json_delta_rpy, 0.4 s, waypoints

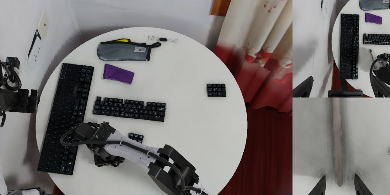R 195 106 14, 0 -1 -100, 30 -95 1, 43. L 271 356 318, 46 -2 -89, 2 -100 3, 92. Camera -128 -57 1291, 41 5 -91, 11 -99 0

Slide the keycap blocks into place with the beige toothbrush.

{"right": {"position": {"x": -0.1, "y": -1.3, "z": -1.0}, "rotation": {"roll": 0.1, "pitch": -0.2, "yaw": 0.0}, "grip": 0.34}}
